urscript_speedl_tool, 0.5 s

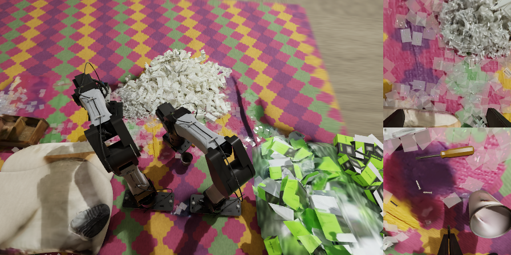R -41 821 382, -4 100 5, 75 7 -66, 3. L -325 776 511, -2 95 31, 99 -2 10, 88. Camera 907, 2 86 51, 100 -2 0

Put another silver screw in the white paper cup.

speedl(in_tool([-0.006, 0.046, 0.015, 0.01, 0.01, -0.06]), a=5) # right
rq_move(255) # right
speedl(in_tool([0.000, 0.000, 0.000, 0.00, 0.00, 0.00]), a=5) # left
rq_move(12) # left
